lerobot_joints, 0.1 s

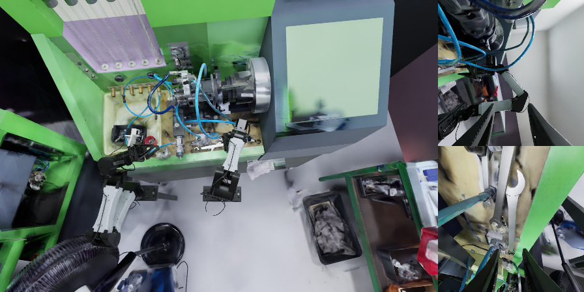R joints -15 85 56 -56 -20 62, 265 -244 87, 17 31 -93, -95 -19 -24, 38. L joints -6 32 28 22 64 -98, 173 61 351, 33 -93 14, -18 8 98, 53. Camera -57 -218 1265, 25 1 -97, 1 -100 0
{"right_j1.pos": -15.5, "right_j2.pos": 84.8, "right_j3.pos": 55.8, "right_j4.pos": -56.1, "right_j5.pos": -20.2, "right_j6.pos": 61.5, "right_grip.pos": 40, "left_j1.pos": -5.8, "left_j2.pos": 32.2, "left_j3.pos": 28.1, "left_j4.pos": 22.0, "left_j5.pos": 63.5, "left_j6.pos": -98.3, "left_grip.pos": 57}

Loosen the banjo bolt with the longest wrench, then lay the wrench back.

{"right_j1.pos": -15.0, "right_j2.pos": 84.9, "right_j3.pos": 55.7, "right_j4.pos": -56.7, "right_j5.pos": -20.5, "right_j6.pos": 61.6, "right_grip.pos": 40, "left_j1.pos": -5.9, "left_j2.pos": 31.8, "left_j3.pos": 27.9, "left_j4.pos": 23.0, "left_j5.pos": 63.5, "left_j6.pos": -98.7, "left_grip.pos": 55}
